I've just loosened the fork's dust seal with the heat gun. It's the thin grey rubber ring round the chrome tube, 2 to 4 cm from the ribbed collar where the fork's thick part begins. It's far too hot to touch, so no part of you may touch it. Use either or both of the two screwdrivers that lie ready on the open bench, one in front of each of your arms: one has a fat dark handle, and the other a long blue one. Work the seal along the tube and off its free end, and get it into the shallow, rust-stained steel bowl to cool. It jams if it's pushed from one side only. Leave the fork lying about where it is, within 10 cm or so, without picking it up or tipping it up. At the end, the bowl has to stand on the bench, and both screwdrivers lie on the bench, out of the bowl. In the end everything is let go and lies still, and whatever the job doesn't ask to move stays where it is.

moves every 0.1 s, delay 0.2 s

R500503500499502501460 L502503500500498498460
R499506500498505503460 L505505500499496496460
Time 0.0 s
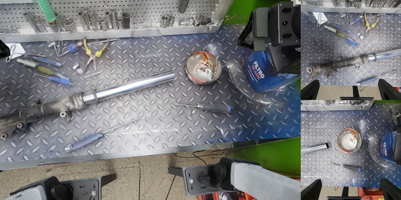C568 R560569309495590543600501508092 L422569296493589546600503509092

R499512501496511506478 L511512500498491492478
R498517502495516509500 L516517500498486488500
R498521503494520511500 L519521498497482486500
R497522503494522512500 L521519497498479484500
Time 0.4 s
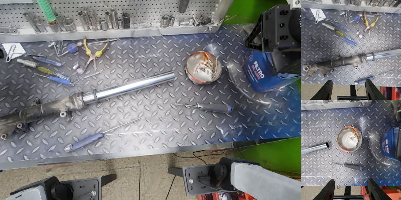C568 R560573309495592540600505501051 L425573296495591542599498515051

R496523503493524512500 L522517495498478484500
R495523502493525513500 L522517495498477484500
R494524502493525513500 L522518494497476484500
R494523501493525512500 L522519494497476484500
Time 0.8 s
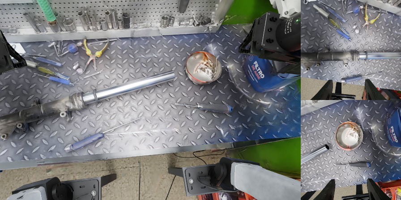C568 R560580309494594534596514478051 L431581294500593536593487534051

R493523500492525512500 L522519492496476484500
R493524500492525512500 L522519491495476485500
R493524500492525511500 L522519491495475485500
R493524499492525511500 L522519490495475486500
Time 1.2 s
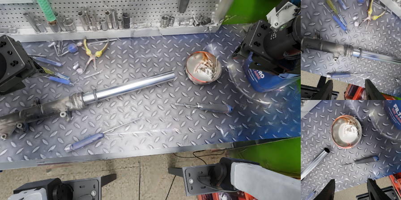C568 R560587309492595529588520457051 L437587292505595531583479552051

R493523498492525510500 L521519488494475487500
R493523497492526510500 L520519488493475487500
R494524496492526509500 L519520488493474488500
R494524496492526509500 L519521487492474488500
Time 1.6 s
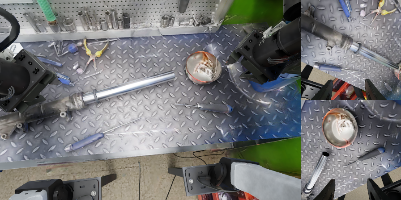C568 R559596307490597522570523432051 L444596287510596524564475572051

R493523495491526508500 L519520485492474489500
R493523494491526508500 L518520484492474489500
R493523494491526507500 L517521483491474490500
R494523493491526507500 L517521483491474491500
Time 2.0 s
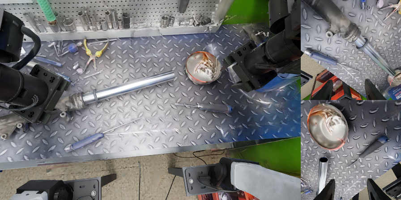C568 R559603305487598516549520415051 L450604282514597517543478587051

R494523492491526506500 L516521482491474492500
R494523491490527506500 L515521481490473492500
R494522491490526505500 L514520481490473493500
R494520492491524505500 L513518483491475494500
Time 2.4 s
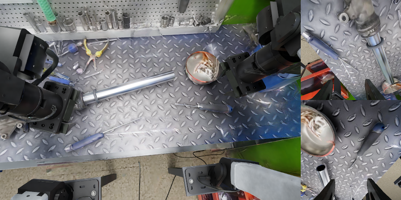C568 R558611301486598510525513404051 L456611276517598511521486597051

R494515494494519504500 L510514486493480495500
R495513495495516503500 L508511488494483496500
R495511496495514502500 L507510490495485496500
R496510496496512502500 L506509491496487497500
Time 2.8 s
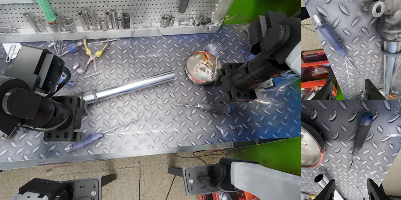C568 R557617298484599505504506400051 L459617270518598505500495600051

R496508497496511502500 L505507492496489497500
R497508497496509502500 L505506492497491497500
R497506499497507502500 L505504495498493498500
R497507499498506501500 L505504494498494498500
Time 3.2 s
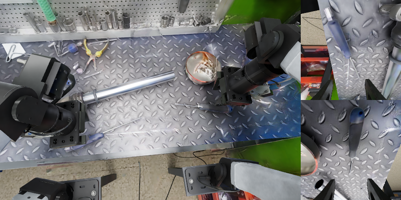C568 R557619297483599503495502400051 L460619268519598503490499600051

R497507499498506501500 L504505494498493498500
R497507498497506501500 L504506494498493498500
R497504499498504501500 L504504496499495498500
R498503500499503501500 L503502498500497498500
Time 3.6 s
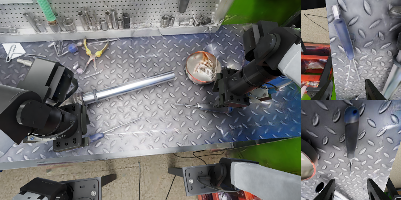C568 R557620296483598502488500401051 L461621266519598501484502599051

R498503500 L502500498
R498503500 L502500498
R498502501 L502500499
R498501501 L502501498
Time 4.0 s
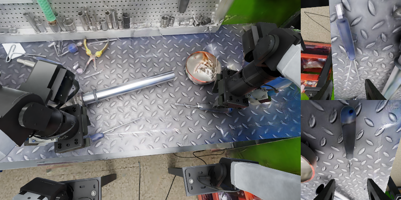C568 R557621295482598501486499401051 L461621266520598501482502598051

R498501501 L502501499
hold
hold
hold
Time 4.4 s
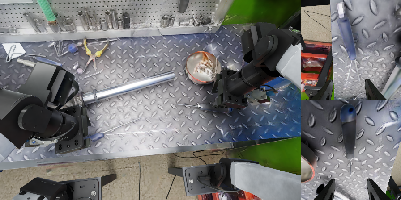C568 R556621296482598502485499401051 L462621266521598501482503598051

hold
R500507500 L500507500
R500514500 L500513501
R500525499 L500525499
R500529498 L500530499
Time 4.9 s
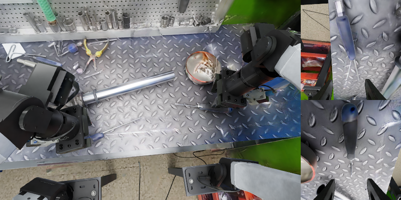C568 R556623296482598502485500401051 L462623266521598503481501598051

R500529497 L500531497497501501500
R500519497 L499521497497500501500
R500515498 L499517497
R500513499 L499515498
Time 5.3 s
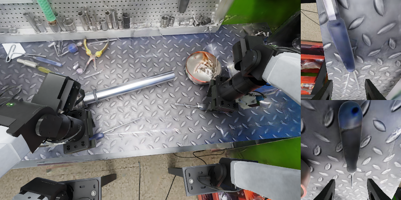C568 R556633296482598502485499401051 L462632267522598503482501598051

R500513498 L499516497
R500511498 L499514497497500501500
R500510499 L499512498
R500509499 L499511498
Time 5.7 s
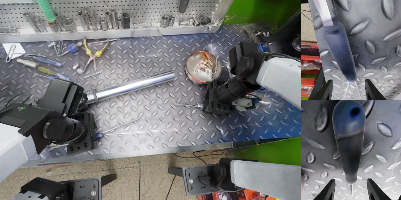C568 R556637296482598502485499401051 L462636267522598503481501598051

R500506499 L499509498
R500506499 L499509498
R500507500 L500509498
R500506499 L499508498
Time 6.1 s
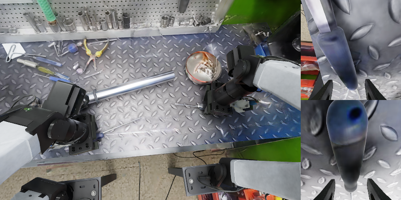C568 R556640296482598502485499401051 L462639267522598503481501598051

R500503498 L499506498
L499504498
L499503498
L499502498
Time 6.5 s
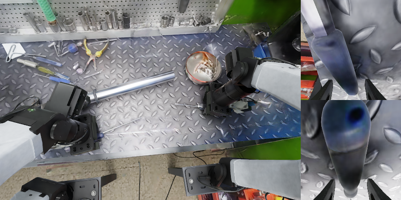C568 R556641296482598501485499401051 L462640266521598503481501598051

L499502499
L499502499
hold
hold
R500500500500499500460 L500500500500501500460
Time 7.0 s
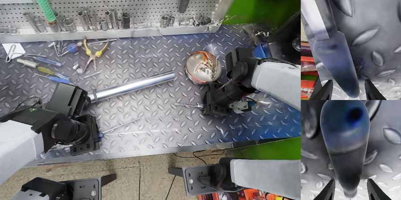C568 R556641296482598501485498401051 L462641266521598501481503598051

R500500501500499500460 L500500500500501500460
R500500500500499500470 L500500501500500500470
R501500500500500500479 L499500500500500500480
R501500500500500500479 L499499501500500501480
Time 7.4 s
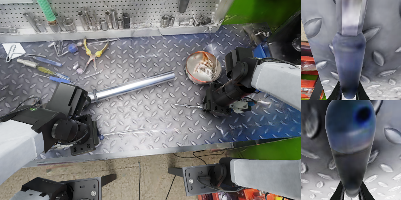C568 R556641296482598502485499401022 L462641266522598501481503598021

R500500500500500500479 L499499501501501501480
L499499501
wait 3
R500496500 L500496501
R500492500500499500490 L500493501
R500484505503495501490 L499483505503502500490
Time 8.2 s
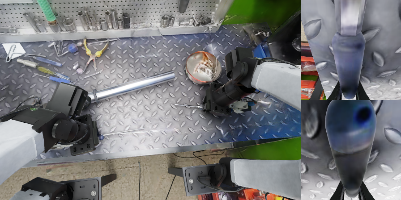C568 R556641296482598502485499401022 L462641266521598501482503598021

R499475510507491502490 L499475510506505500490
R497468520514485504490 L498466521511509501490
R495464526519481505490 L496463527515513502490
R493465526520479506490 L493463528516514503490
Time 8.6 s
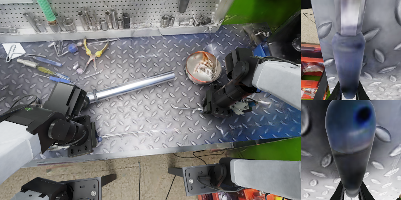C568 R555639294480598499490496401022 L462638265520598500485503599021

R491466525519478506490 L492464527516516504490
R488467525519477506490 L492465527516516504490
R485467525520477507490 L491465527516517504490
R481468524521476507490 L491467527517517504490
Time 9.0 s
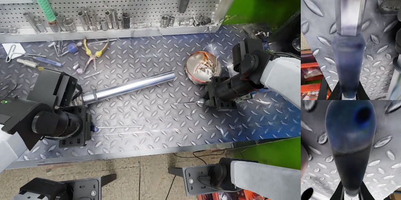C568 R552632300474596508509511401022 L460628272519598511499489599021

R478469524521476507490 L491468527517517505490
R475471525521476507490 L492471525517517505490
R473472527522476507490 L492473525517517505490
R470475526522476507490 L492475526517517505490
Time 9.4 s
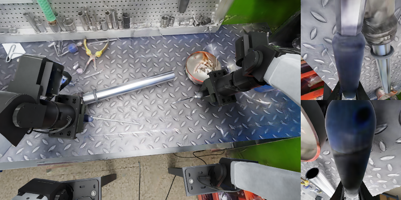C568 R546626305464592515531528409022 L457620279518596522518475595021

R469477525522477507490 L493475528518517505490
R466478523521477508490 L494475527518517504490
R465480520520477508490 L495476526518518504490
R463482518519477508490 L497475525518518504490
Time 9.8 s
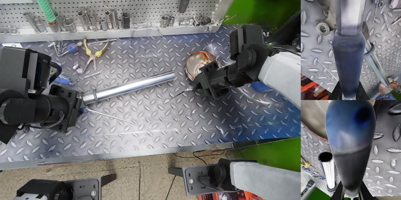C568 R537622311454586523547546425022 L453617285517593532534464587021

R462483517519477508490 L498473525519518504490
R460483515518477508490 L498472525519518504490
R460483514518477508490 L498471524520518504490
R458482513518477508490 L498471523520518504490
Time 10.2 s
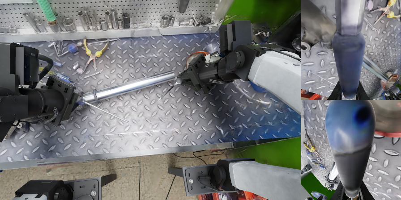C568 R526620316443578527558561446022 L451614292519589542548454575021

R458479513519477508490 L499470522519518504490
R457477513519477509490 L500470520519518504490
R457474514520478509490 L501469520519519504490
R456473513520478509490 L501468519520519504490
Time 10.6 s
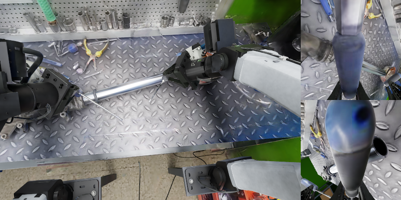C568 R515618318434572524563570466022 L450611296522584550560448561021

R455472511520478509490 L501468519520519504490
R455472510520478510490 L502467518521518504490
R456472509521478510490 L503467517521518504490
R456471507521478510490 L503467514520519504490
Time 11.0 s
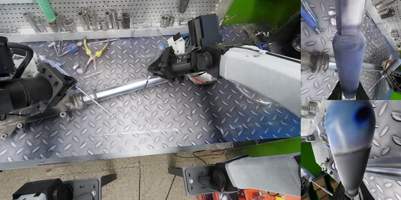C568 R500614320424562520562578495022 L448606302528576559571443540021

R456471506521477510490 L503467512520519504490
R456470505521477510490 L504466512521519505490
R457470504521477510490 L505465512522519505490
R458470503521478511490 L505465510521519505490
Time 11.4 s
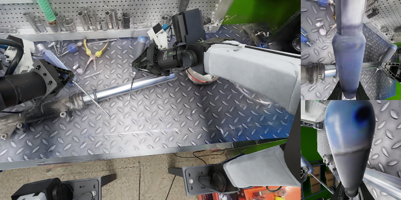C568 R487610321416553513555581521022 L448602305534568565578441520021

R459470502522478511490 L505466509521519505490
R461470500522478511490 L505465508522519505490
R461470498522478512490 L505466507522519505490
R462470498522478512490 L506467505522519505490
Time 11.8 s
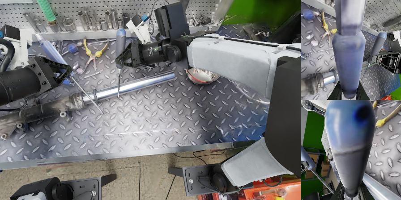C568 R475606321411546504543579544022 L448597307541560568583444499021

R464471497522477512490 L506468504522519505490
R466471495522477512490 L507469503522519505490
R468473493522477513490 L507470501522519505490
R470475491522478513490 L507472499522519505490
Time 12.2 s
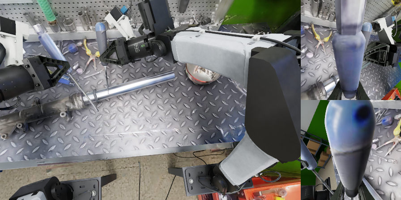C568 R465601320408538494525572565022 L449593308549551570584450478021

R471478491522478513490 L507474498522518505490
R474480491522478513490 L507476496522518505490
R476481490522478513490 L508480494521519505490
R478483490522478514490 L509484492520519505490
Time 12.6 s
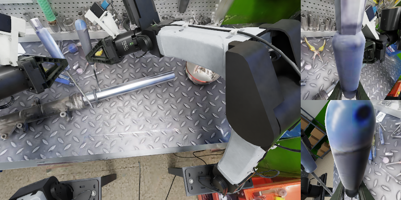C568 R456599317407533482505561579022 L450588307557542571582460458021

R480484489522478515490 L509487491520519505490
R486485492517483513490 L508490492515514503490
R488487492517483513490 L508492491515514503490
R490487492517483513490 L507495489514514502490
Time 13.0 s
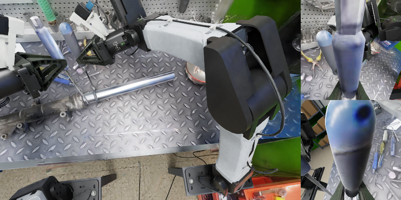C568 R451599314409529470486547587022 L451585306564535568577474441021

R489487493517485513490 L506496489512512501490
R490488493517485514490 L507497490512512501490
R492488493515485514490 L507497489512512501490
R492489493515485514490 L507498489512512501490
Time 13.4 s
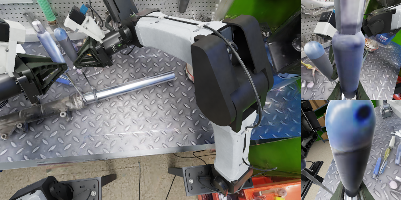C568 R450600313412529463475538589022 L452585304568532566572483433021

R493489494515487514490 L506497490512511501490
R493488494514488514490 L506496491512510500490
R495486496510491512490 L505495494509508499490
R495486498508493510490 L504494496507506497490
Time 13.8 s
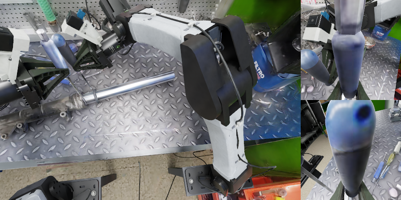C568 R449602310415528455462526589022 L453586302573530562566492425021

R496486498505495508490 L503494497505504497490
R496486499503496508490 L502493497503503496490
R496486499502497507490 L502494497503503496490
R496487499501497506490 L502494497503503496490
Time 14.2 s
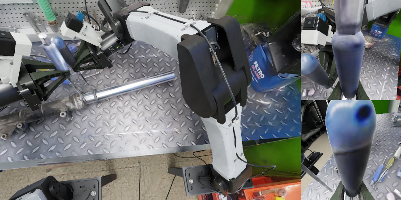C568 R449601310416528454458520589022 L454586301574528561564496423021

R497489499501497505490 L502495498502502496490
R498492498500498503490 L502497498501502497490
R499497498 L501498499
hold
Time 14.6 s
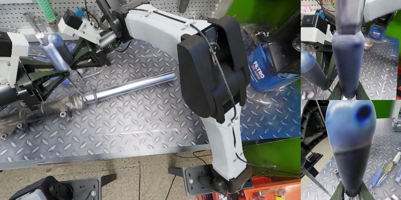C568 R448598310415524453455516588022 L454585301576525560563496422021

hold
hold
hold
hold
